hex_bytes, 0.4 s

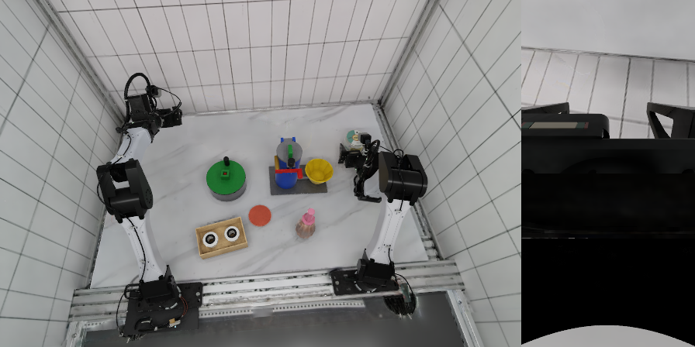R 350 896 645, -8 21 98, -100 1 -8, 95. L -368 789 727, 12 57 81, -99 16 3, 95. Camera 933, -2 86 50, 100 2 0

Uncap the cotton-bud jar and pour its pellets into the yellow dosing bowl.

8038078007FE8007F9070801804800800800800019
